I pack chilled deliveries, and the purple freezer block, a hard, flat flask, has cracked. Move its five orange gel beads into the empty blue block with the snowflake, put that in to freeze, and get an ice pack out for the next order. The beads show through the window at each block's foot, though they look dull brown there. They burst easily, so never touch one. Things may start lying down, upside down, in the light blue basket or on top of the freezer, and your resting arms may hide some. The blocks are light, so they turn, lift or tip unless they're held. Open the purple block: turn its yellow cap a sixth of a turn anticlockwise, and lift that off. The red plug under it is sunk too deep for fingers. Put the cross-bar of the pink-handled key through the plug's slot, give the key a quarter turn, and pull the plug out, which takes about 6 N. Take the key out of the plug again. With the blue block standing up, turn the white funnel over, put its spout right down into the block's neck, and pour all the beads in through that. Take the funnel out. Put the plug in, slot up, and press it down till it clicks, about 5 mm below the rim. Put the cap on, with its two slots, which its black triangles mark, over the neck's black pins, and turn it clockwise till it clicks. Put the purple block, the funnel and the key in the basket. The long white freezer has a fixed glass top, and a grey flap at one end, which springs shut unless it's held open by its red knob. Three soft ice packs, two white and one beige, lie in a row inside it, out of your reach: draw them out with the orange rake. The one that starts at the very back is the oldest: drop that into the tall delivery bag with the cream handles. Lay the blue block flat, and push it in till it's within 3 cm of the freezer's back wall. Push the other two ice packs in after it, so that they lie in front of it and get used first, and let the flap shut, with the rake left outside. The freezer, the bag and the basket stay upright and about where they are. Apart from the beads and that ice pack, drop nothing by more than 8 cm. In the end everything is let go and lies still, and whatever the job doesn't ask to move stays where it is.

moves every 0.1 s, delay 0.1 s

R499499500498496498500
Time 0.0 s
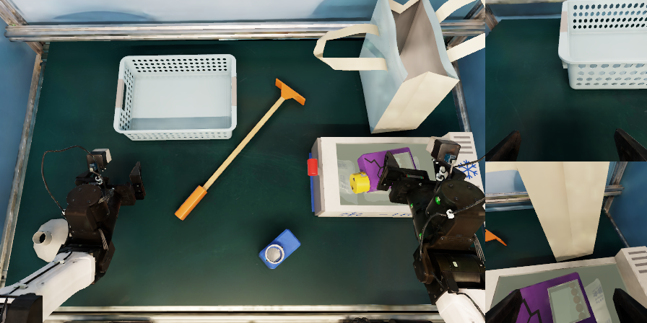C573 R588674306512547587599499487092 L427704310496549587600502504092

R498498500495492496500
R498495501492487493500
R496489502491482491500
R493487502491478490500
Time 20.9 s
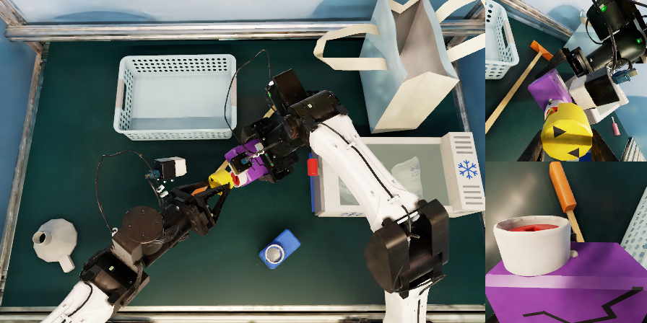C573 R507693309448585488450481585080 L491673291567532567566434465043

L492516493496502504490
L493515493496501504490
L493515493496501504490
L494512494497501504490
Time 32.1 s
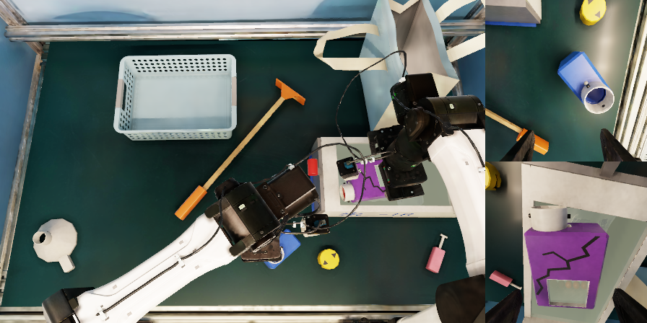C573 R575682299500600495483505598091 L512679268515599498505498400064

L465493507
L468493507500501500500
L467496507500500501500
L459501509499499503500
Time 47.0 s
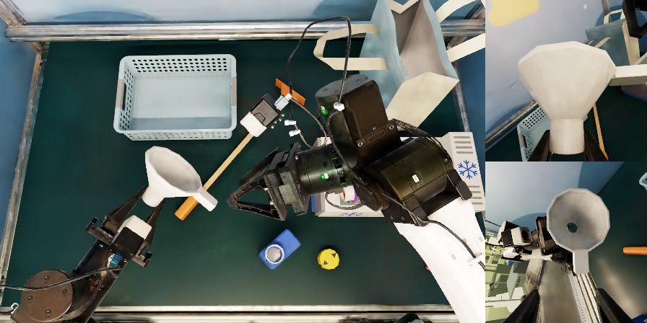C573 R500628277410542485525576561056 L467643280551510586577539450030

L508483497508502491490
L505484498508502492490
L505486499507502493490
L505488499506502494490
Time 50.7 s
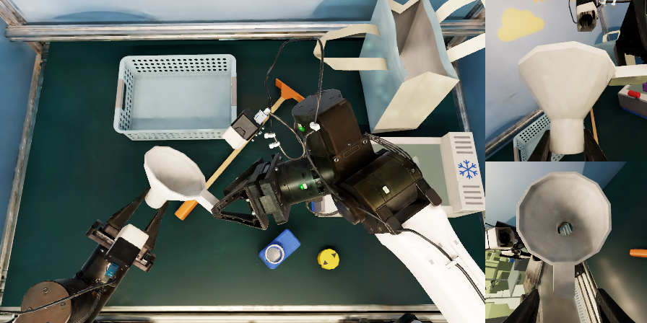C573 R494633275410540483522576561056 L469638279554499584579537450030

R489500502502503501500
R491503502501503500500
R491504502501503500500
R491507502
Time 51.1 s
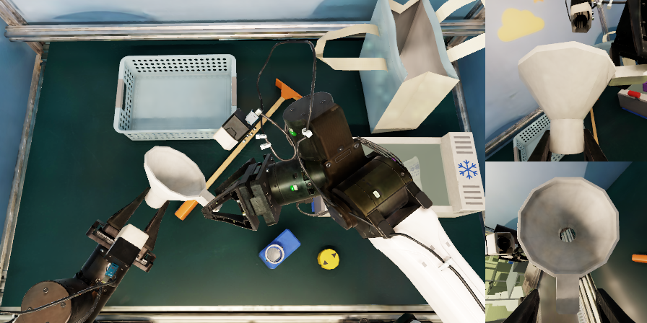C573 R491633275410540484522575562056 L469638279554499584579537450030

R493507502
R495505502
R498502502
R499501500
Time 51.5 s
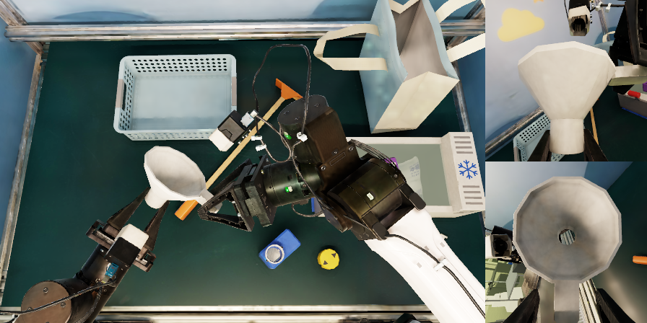C573 R489634275409539484522575562056 L469638279554499584579537450030

hold
hold
R499501499500501500460
R499501499500501500460
R499501499500501500463
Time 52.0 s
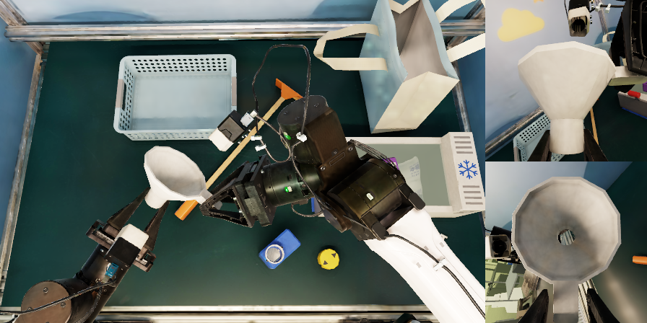C573 R489634275410539484522575562030 L469639279554499584579537450030

R500500500501501500479
R500500500501501500479
R500500501501501499479
hold
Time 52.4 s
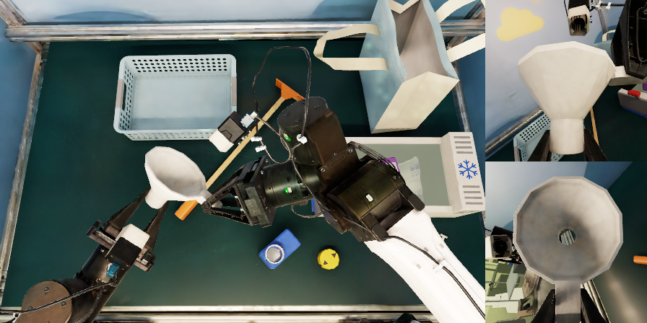C573 R489634274409539484522576562022 L469639279554499584578537450030

hold
hold
hold
hold
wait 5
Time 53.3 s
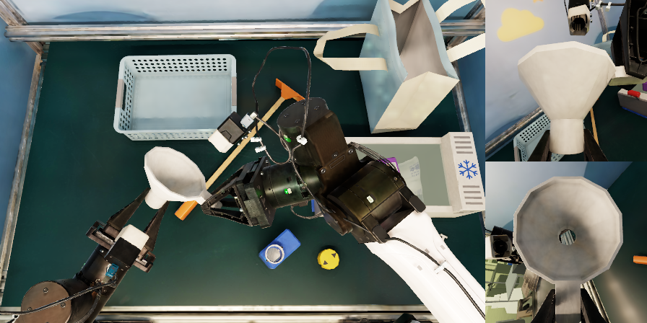C573 R489634274409540485522575562022 L469639279554499584579537450030

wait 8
L500499500500500500526
L500499500500500500526
L500498500500500500523
R499499498 L500502500
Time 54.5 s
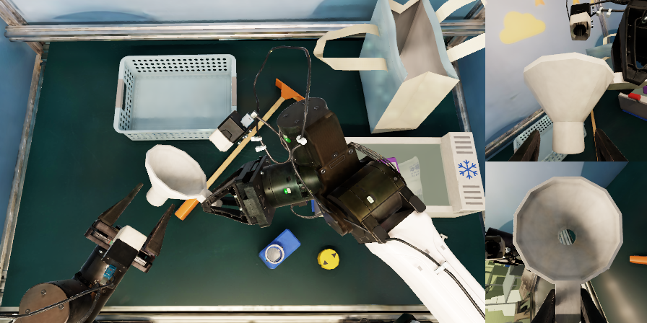C573 R489634275410541487525574562022 L469637279554497584579536451054

R499498497 L500505500
R499498497 L500505500
R499498497 L500505500
R499498497 L500504500
R499498497 L497508495497500502500
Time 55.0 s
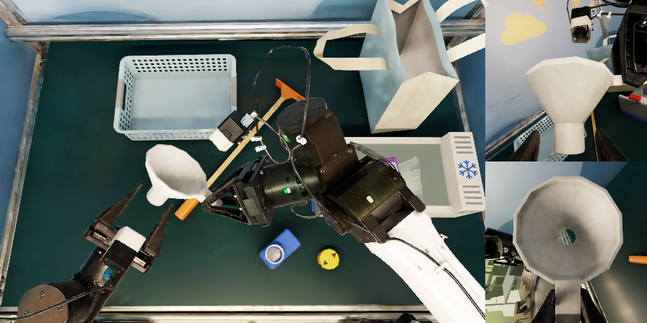C573 R489635275410541487525574562022 L469637278554497584579536451054

R500498498 L493510489496500503500
R509504493502500497490 L488509481497500503500
R517510488505501493490 L484507475
R528517482508503488490 L486506477499500501500
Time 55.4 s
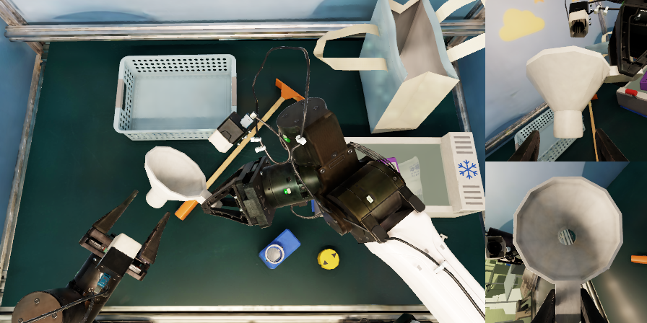C573 R489635274410541485524574562022 L467637274554498584579536451054

R537522477511505484490 L489507483499500501500
R536518479512505485490 L494512491497499502500
R537521479513505483490 L497513496497499503500
R538526481514505481490 L499512500497499503500
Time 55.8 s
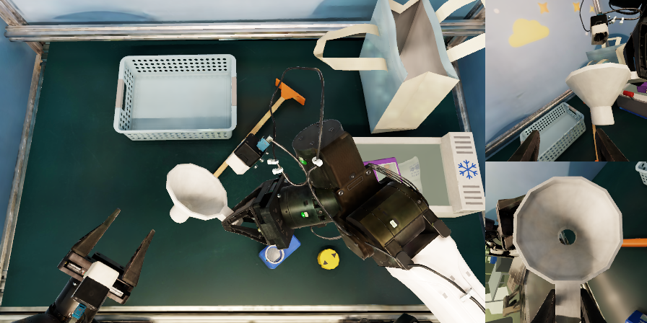C573 R498639268415552491533566567022 L462635268553495584580536452054

R534527484512505482490 L500511502497499502500
R537527484513504480490 L500509502
R538527484514504479490 L500508502
R534524486512503482490 L501507502
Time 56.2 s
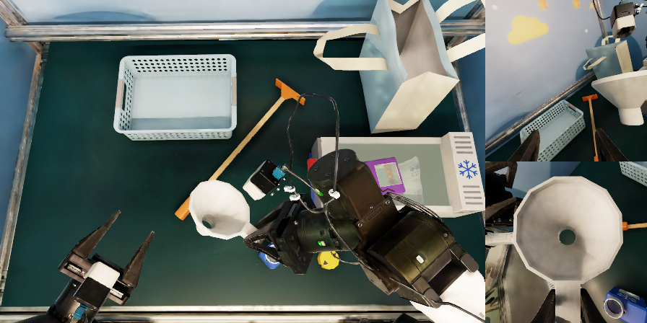C573 R506645263424565499544552573022 L462636268553496585580536452054

R537526485512504481490 L501507501
R540527485513504479490 L501506501
R534523488510504482490 L500505501
R537523488512503481490 L500503501
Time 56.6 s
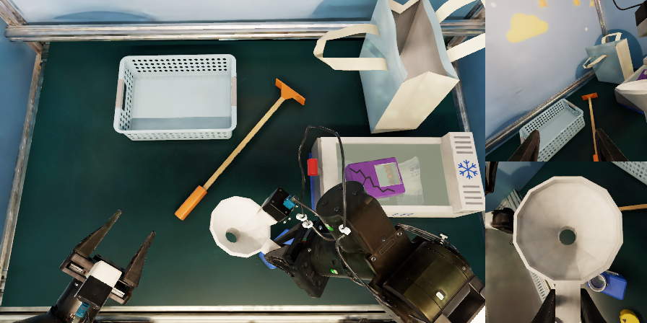C573 R515651257435575507551537577022 L462637268553498585580536452054

R539524489514503480490
R533522490511503483490
R533520491512502483490
R531518495512503484490
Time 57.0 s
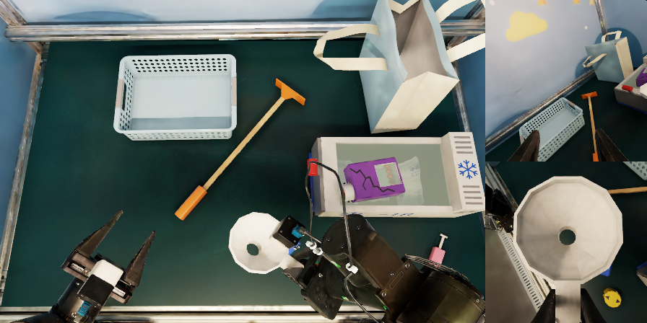C573 R523656252446583515555521581022 L462638268553498585580536451054

R531520494512502484490
R526515498509503487490
R520515502508503491490
R513516504507503493490
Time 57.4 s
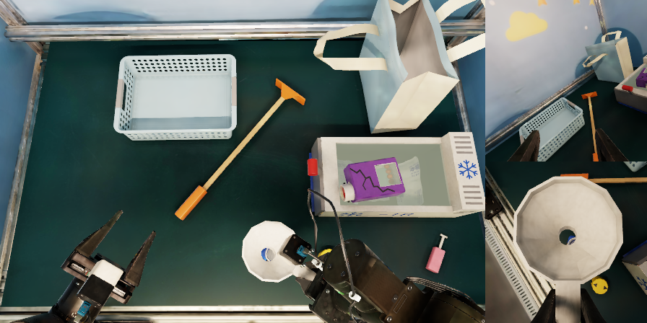C573 R528660249455587521556509583022 L462638268553498585580536451054

R510517504507502495490
R506512505508502497490
R505508507507502499490
R505507507506502499490
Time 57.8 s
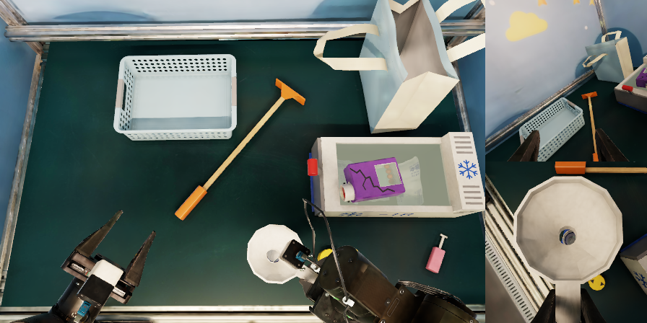C573 R530665248459588523556505583022 L462638268553498585580536451054

R505508506505503499490
R505509506505503499490
R505506506505503499490
R505502505504502499490
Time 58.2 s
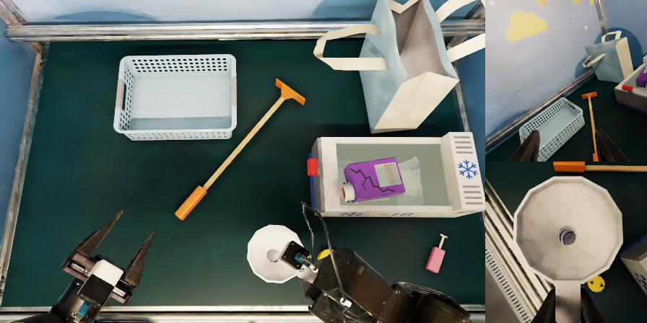C573 R530668248459588523556503583022 L462638268553498585580536451054

R504500505504502500490
R504500505504502500490
R505500505504503499490
R505500505504503499490
R505501504504502499490
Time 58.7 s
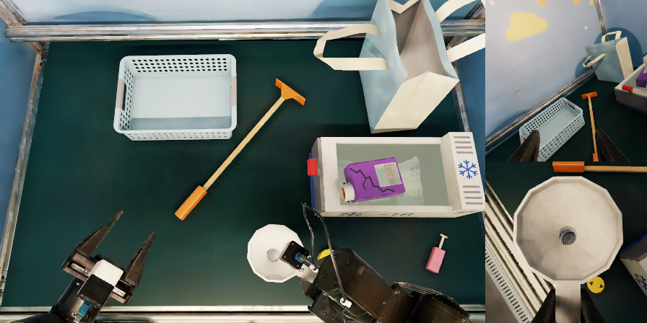C573 R530668249459588525556503583022 L462638268553498585580536451054

R503501503503502499490
R501501501
hold
hold
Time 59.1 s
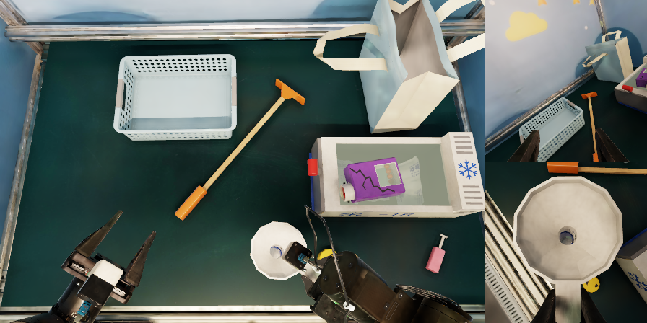C573 R531668250461587528557499582022 L462638268553498585580536451054

hold
hold
hold
hold
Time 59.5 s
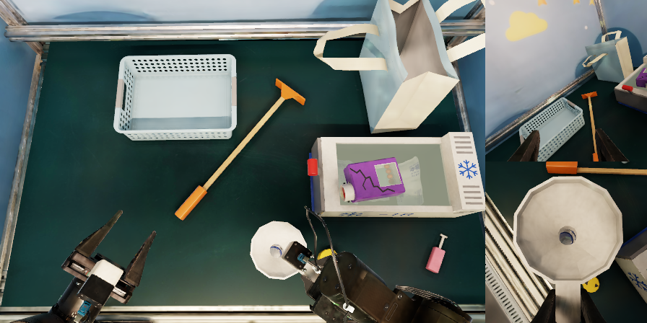C573 R531668250461587529557499582022 L462638268553498585580536451054

R501501498498500500490
R501502497497501500490
R502503495497501500490
R503503495497501499490
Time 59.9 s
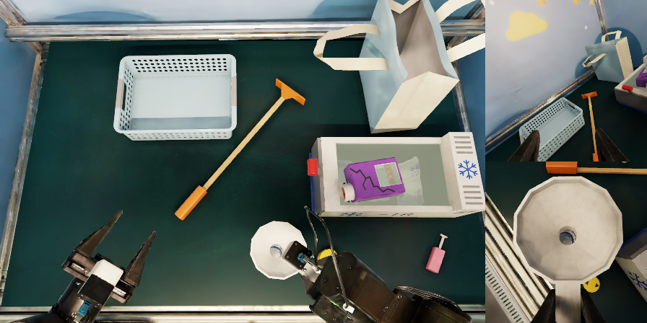C573 R531668250461587529558499581022 L462638268553498585580536451054

R502503496498499500490
R501501497499498500490
R500502498
R499502498499499501490
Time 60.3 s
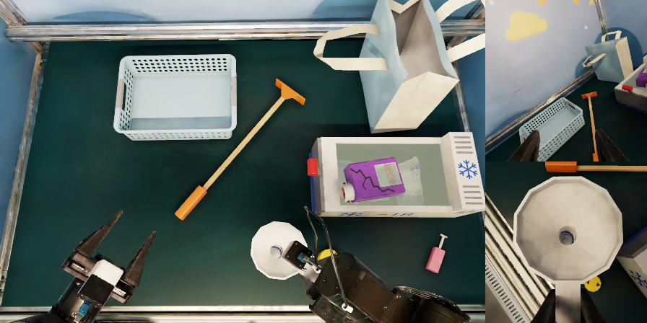C573 R531669249461588528559500581022 L462638268553498585580536451054

R499505498
R499508498
R499506498
R499506498
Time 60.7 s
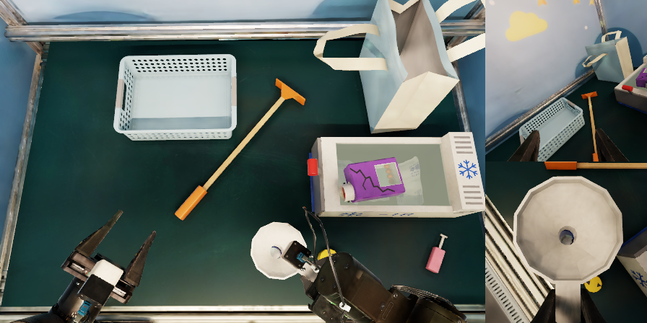C573 R531670250461588528559500581022 L462638268553498585580536451054

R500508498
R500509497
R501511496
R503513496497499498490
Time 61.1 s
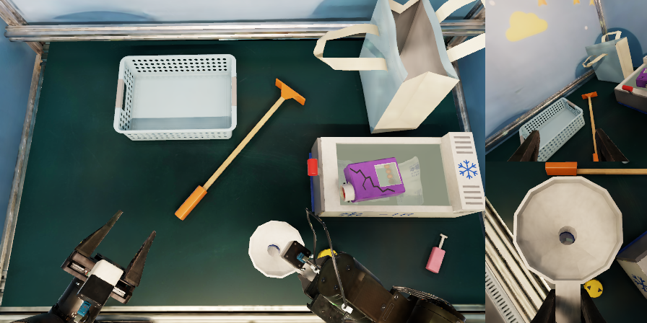C573 R530671250459586529559500581022 L462638268553498585580536451054

R502511496
R501508498
R500508498
R500507499
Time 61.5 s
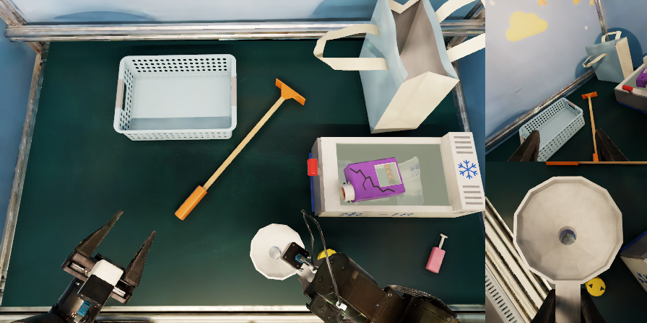C573 R531675249461588528558501581022 L462638268553498585580536451054

R501506499
R502506498500499499490
R503506498
R503506498
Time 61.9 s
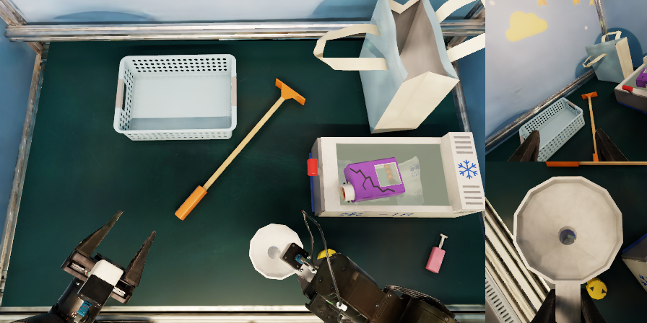C573 R531676249459587528558501581022 L462638268553498585580536451054

R503505497
R504505497
R504505496
R504505496
R504505497
R504505497
R504505497
R504505497
R500500500500500500490
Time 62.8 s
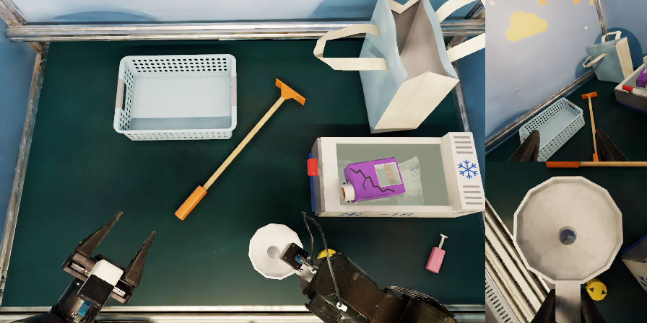C573 R531676249459587529558501581022 L462638268553498585580536451054

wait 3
R500500500500500500526
R500500500500500500526
R500500500500500500522
R497496502
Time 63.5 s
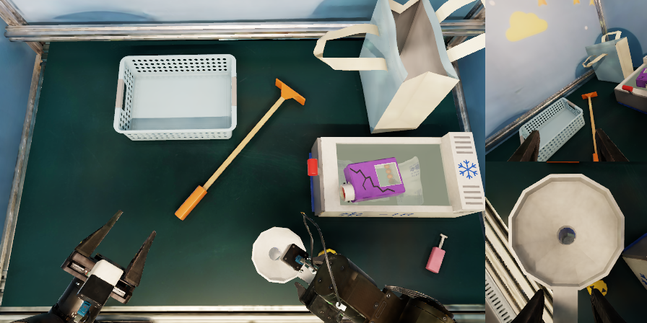C573 R531677249461588528558500581046 L462638268553498585580536451054

R496495503
R496495502
R496494502
R497494502
R501486500
R504478497
R513468495501501501500
